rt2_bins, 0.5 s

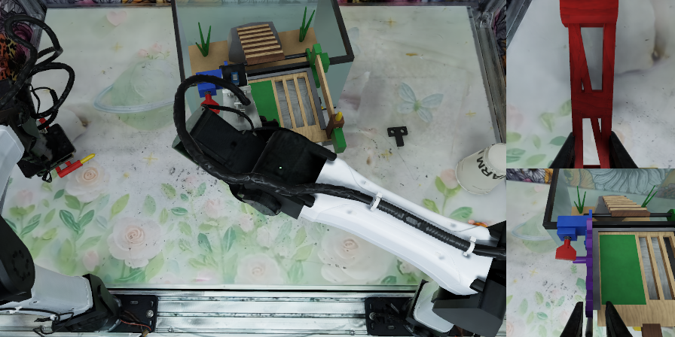R 284 35 260, 71 13 -69, 17 -98 0, 22. L 308 432 58, 19 15 -97, 59 -81 -1, 31. Camera -1 3 844, 34 2 -94, 1 -100 -2

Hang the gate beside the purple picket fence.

0 127 126 129 128 128 128 194 128 126 129 127 127 127 255
